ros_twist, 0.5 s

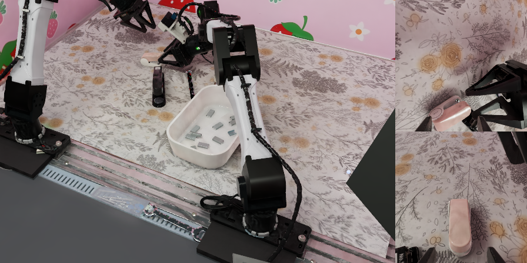R 432 164 40, -15 87 -48, 99 17 -2, 48. L 466 243 101, 23 -57 -79, -11 -82 56, 44. Camera -535 -444 795, 65 34 -69, 45 -89 -2

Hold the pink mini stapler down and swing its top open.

right_twist: {linear: {x: 0.000, y: 0.000, z: 0.000}, angular: {x: 0.00, y: 0.00, z: 0.00}}
right_gripper: {position: 0.047}
left_twist: {linear: {x: -0.010, y: -0.004, z: 0.001}, angular: {x: -0.07, y: -0.46, z: -0.52}}
left_gripper: {position: 0.044}
